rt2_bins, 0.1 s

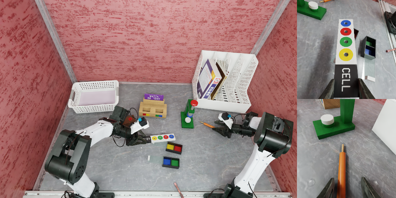R 394 -351 20, 45 73 -51, 87 -49 7, 47. L 265 77 94, -3 -81 -58, -96 -14 24, 38. Camera -128 71 884, 64 -2 -77, 0 -100 2

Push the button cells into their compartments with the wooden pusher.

0 128 128 128 128 128 128 126 128 128 128 128 128 128 255
